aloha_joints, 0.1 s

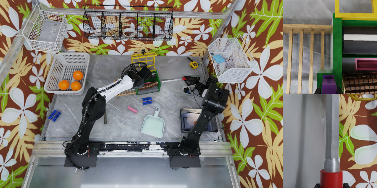R joints -27 126 64 30 -67 -112, 485 -372 70, 71 68 -20, 23 4 97, 24. L joints -45 126 111 -55 -26 -52, 408 -1 111, 53 10 -85, 18 -98 0, 14. Camera -161 -26 981, 49 -2 -87, 0 -100 2
[-0.781, 2.205, 1.932, -0.956, -0.456, -0.914, 0.15, -0.468, 2.202, 1.121, 0.529, -1.169, -1.955, 0.26]

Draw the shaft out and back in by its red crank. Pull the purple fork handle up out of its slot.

[-0.780, 2.203, 1.891, -0.914, -0.462, -0.912, 0.08, -0.476, 2.207, 1.131, 0.537, -1.158, -1.961, 0.19]
